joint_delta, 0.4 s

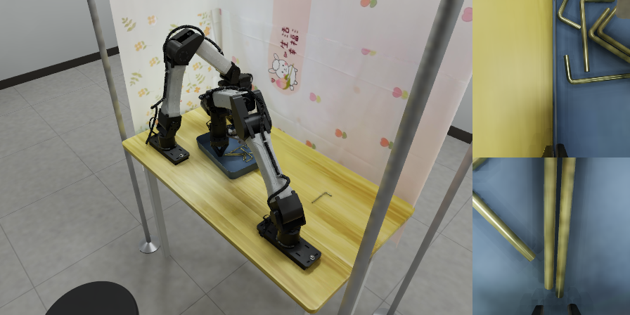R joints 74 141 120 -69 0 112, 128 148 20, 0 0 -100, -62 -79 0, 16. L joints -6 104 59 -52 34 92, 262 186 46, -16 -55 -82, -99 14 10, 2. Camera -574 -718 890, 52 58 -63, 74 -67 0

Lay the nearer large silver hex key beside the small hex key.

R496506499499500516501 L500500500500500500498
